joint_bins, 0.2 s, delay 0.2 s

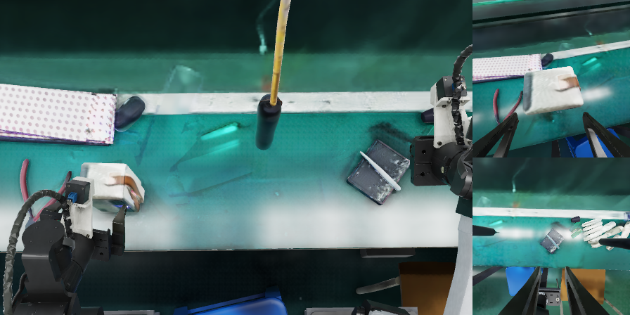R joints -15 76 92 -80 -7 -15, 274 -302 284, 45 1 -89, 2 -100 0, 37. L joints 0 27 27 -39 8 7, 217 228 146, 77 -13 -63, -18 -98 -2, 92. Camera 60 -12 1054, 26 0 -97, -1 -100 0

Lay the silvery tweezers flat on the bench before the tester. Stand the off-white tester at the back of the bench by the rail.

125 127 114 139 122 115 99 123 147 149 111 122 149 254
